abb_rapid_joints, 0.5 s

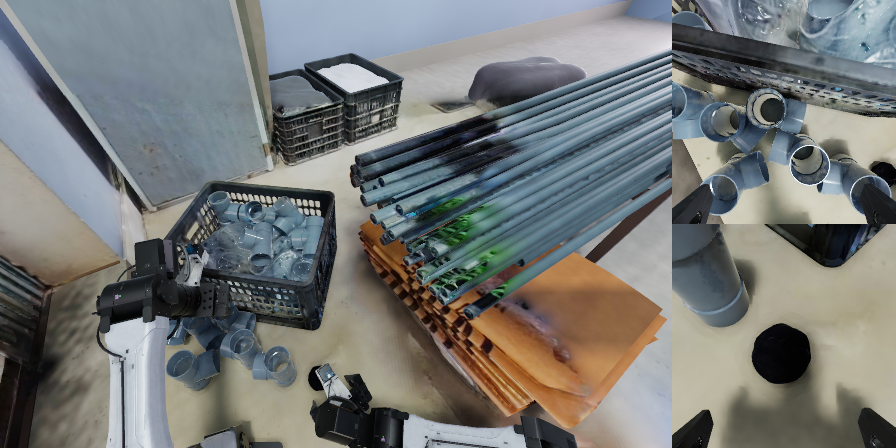R joints 77 49 20 -25 29 34, 128 -14 76, 59 40 -70, 56 -83 0, 95. L joints 14 76 97 -85 6 11, 268 261 303, 45 1 -89, 3 -100 0, 95. Camera -49 -46 888, 68 1 -73, -2 -100 -3
T_ROB_R: MoveAbsJ [77.3,48.6,19.7,-25.0,29.2,33.6], vmax, fine, tool0;
T_ROB_R: g_MoveTo 94.6;
T_ROB_L: MoveAbsJ [14.2,76.2,96.7,-84.6,5.7,11.3], vmax, fine, tool0;
T_ROB_L: g_MoveTo 94.6;

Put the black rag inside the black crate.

T_ROB_R: MoveAbsJ [66.1,73.6,17.1,6.3,22.1,23.8], vmax, fine, tool0;
